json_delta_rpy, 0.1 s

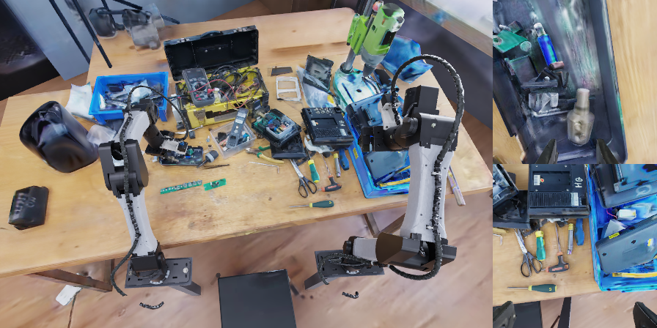R 274 -358 311, 47 1 -88, -1 -100 -1, 93. L 429 314 37, -4 -15 -99, -96 26 0, 33. Camera -146 19 989, 48 -1 -88, -5 -100 -1

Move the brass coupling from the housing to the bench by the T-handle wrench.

{"left": {"position": {"x": -0.5, "y": -0.5, "z": -2.5}, "grip": 0.36}}
